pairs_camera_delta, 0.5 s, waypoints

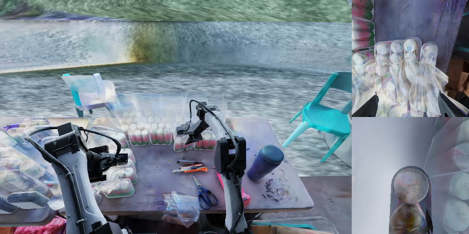R 53 123 904, -56 59 58, -29 -80 53, 42. L -262 187 626, 14 43 89, 13 89 -45, 74. Camera 844, 2 -68 -73

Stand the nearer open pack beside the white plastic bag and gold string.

R: position x=-13 y=-30 z=-36 rotation rx=-1.2 ry=+1.1 rz=+0.9 grip=-42 | L: position x=+0 y=+0 z=+0 rotation rx=-0.1 ry=+0.0 rz=-0.1 grip=+1
